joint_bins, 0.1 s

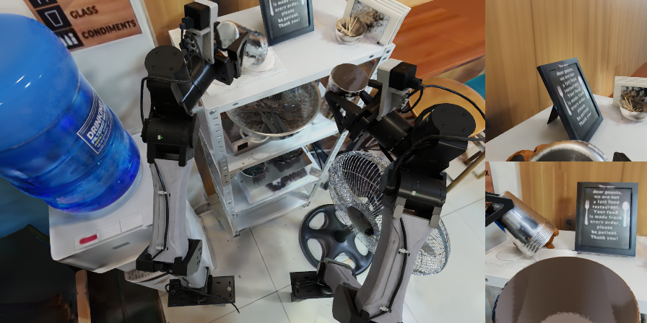R joints -21 66 101 -29 -54 4, 290 -158 65, 83 55 7, 55 -83 0, 63. L joints -10 94 135 -30 24 -4, 400 54 121, 82 -56 15, -56 -83 -2, 63. Camera -83 47 458, 50 0 -87, -5 -100 -2

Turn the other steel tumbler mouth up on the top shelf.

128 128 128 128 128 128 60 131 129 129 128 130 127 145
